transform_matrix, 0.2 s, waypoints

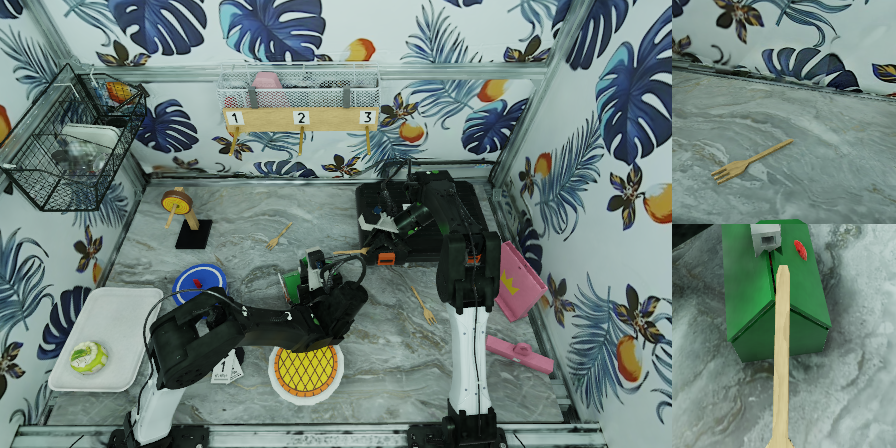R 421 -146 119, -19 75 -64, 97 23 -2, 20. L 366 4 133, 93 34 -11, 34 -94 -1, 31. Camera -127 -58 898, 63 0 -78, -1 -100 0
right matrix: -0.126 0.974 -0.189 0.421 0.627 0.226 0.745 -0.146 0.769 -0.025 -0.639 0.119; gripper: 0.020
left matrix: 0.110 0.343 0.933 0.366 0.030 -0.939 0.342 0.004 0.993 -0.010 -0.114 0.133; gripper: 0.031

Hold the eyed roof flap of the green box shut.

right matrix: -0.135 0.972 -0.192 0.420 0.645 0.233 0.727 -0.147 0.752 -0.026 -0.659 0.118; gripper: 0.009
left matrix: 0.154 0.260 0.953 0.371 0.042 -0.966 0.257 -0.012 0.987 0.000 -0.159 0.128; gripper: 0.024
